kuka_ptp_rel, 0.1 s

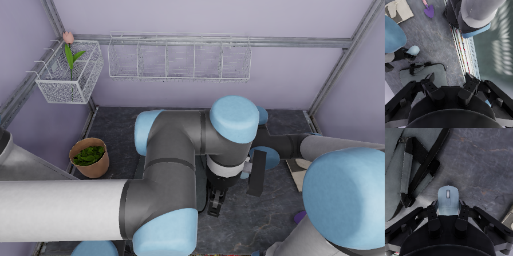R joints -211 -85 132 -137 -90 -24, 388 -131 60, -1 0 -100, 50 -87 0, 52. L joints -204 -117 115 -89 -90 17, 140 1 320, 0 -2 -100, -96 28 -1, 85. Camera -101 80 862, 64 -2 -77, 0 -100 3

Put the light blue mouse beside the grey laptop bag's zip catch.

R: PTP_REL {A1 -0.03, A2 0.08, A3 -0.16, A4 0.08, A5 0.00, A6 0.37}
R: GRIP(12.4)
